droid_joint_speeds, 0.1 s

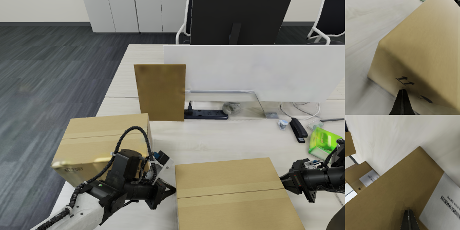R joints -40 103 77 -80 -41 1, 278 -318 123, 26 65 -72, -63 -45 -63, 0. L joints -22 71 36 -12 40 1, 244 13 121, 23 -79 -57, -70 -54 47, 0. Camera 4 -4 693, 71 3 -71, 3 -100 -1

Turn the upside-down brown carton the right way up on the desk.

[0.13, 0.15, 0.15, 0.02, -0.05, -0.03, 1.00, 0.04, 0.07, 0.06, -0.04, -0.07, 0.03, 1.00]
